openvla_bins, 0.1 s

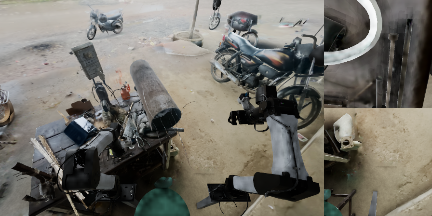R 398 62 668, -1 26 96, 100 -2 2, 95. L -265 296 833, 2 68 74, 46 65 -60, 4. Camera 850, -2 -66 -75

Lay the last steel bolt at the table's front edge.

128 128 128 128 128 128 255 128 130 130 128 128 128 0
